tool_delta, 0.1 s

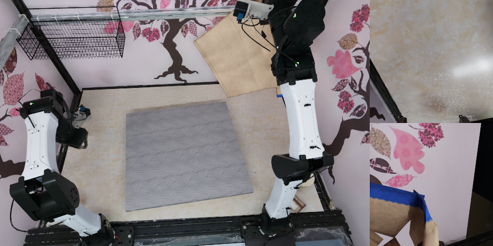R 221 275 614, -13 -36 93, 1 -93 -36, 12. L -405 715 375, -2 100 8, 96 4 -29, 44. Camera 922, -1 84 54, 100 1 0

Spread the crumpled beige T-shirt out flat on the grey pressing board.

R501494501502500500488 L500500500500500500501
